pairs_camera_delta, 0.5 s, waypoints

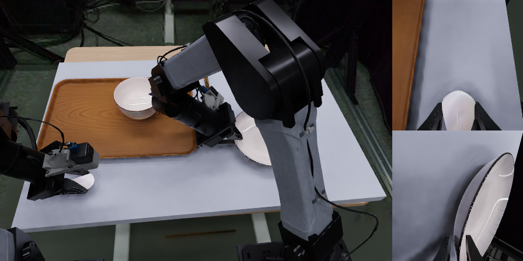R 95 17 667, 69 36 62, 71 -47 -52, 20. L -239 108 579, 55 41 73, 12 82 -55, 38. Camera 564, 5 -59 -80

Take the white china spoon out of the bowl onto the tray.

R: position x=+0 y=-1 z=+0 rotation rx=+0.3 ry=+0.1 rz=+0.4 grip=-20 | L: position x=-1 y=+1 z=-2 rotation rx=-0.4 ry=-0.5 rz=+0.3 grip=+26
